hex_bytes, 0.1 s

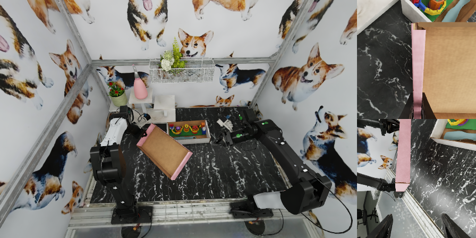R 186 628 380, -80 59 4, 55 71 44, 64. L -207 747 513, 42 87 26, 71 -13 -70, 9. Camera 895, 0 76 65, 100 0 0

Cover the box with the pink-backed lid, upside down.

8077FE8578008008004C085088C831814892745FFF
